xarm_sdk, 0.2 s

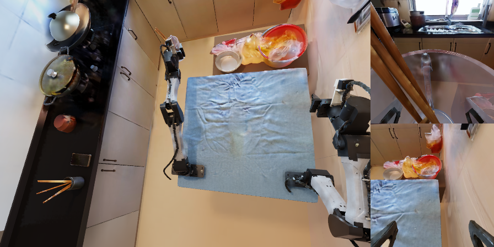R 318 -311 307, 86 0 -51, 0 -100 0, 92. L 751 411 175, 98 12 -14, 12 -99 0, 81. Camera 2 4 1060, 25 30 -92, 8 -95 -29
right.set_servo_cartesian([318.4, -311.2, 307.0, 179.7, -59.1, 0.3])
right.set_gripper_position(842)
left.set_servo_cartesian([751.1, 410.7, 175.3, 179.9, -81.8, 7.2])
left.set_gripper_position(736)

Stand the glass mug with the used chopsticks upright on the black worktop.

right.set_servo_cartesian([318.5, -311.1, 306.9, 179.7, -59.1, 0.3])
right.set_gripper_position(848)
left.set_servo_cartesian([717.5, 544.1, 198.7, 180.0, -81.9, 18.3])
left.set_gripper_position(358)
